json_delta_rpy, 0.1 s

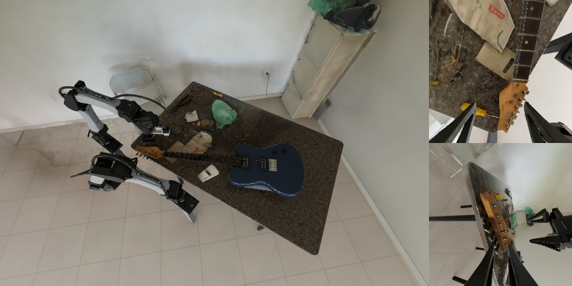R 4 9 67, 95 21 -25, 28 -11 95, 22. L 159 -37 132, 15 -27 -95, -85 -53 2, 75. Camera -112 -614 988, 43 30 -85, 58 -82 1

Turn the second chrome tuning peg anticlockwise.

{"right": {"position": {"x": 1.3, "y": 2.9, "z": -7.6}, "rotation": {"roll": -1.0, "pitch": -1.2, "yaw": 1.1}}, "left": {"position": {"x": -4.0, "y": -6.0, "z": -3.8}, "rotation": {"roll": 0.1, "pitch": 0.0, "yaw": -0.9}}}
